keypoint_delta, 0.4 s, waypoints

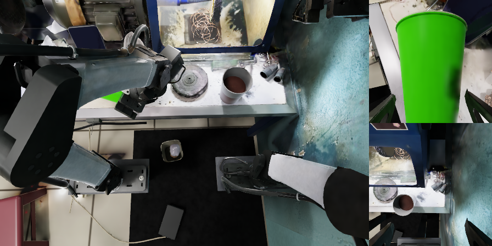R 247 277 284, -1 88 47, 100 -1 4, 90. L -172 553 247, -56 80 22, 37 1 93, 92. Camera 975, 0 96 28, 100 0 0

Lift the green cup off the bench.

R500500500495500500504500500 L496499503494501485505500510
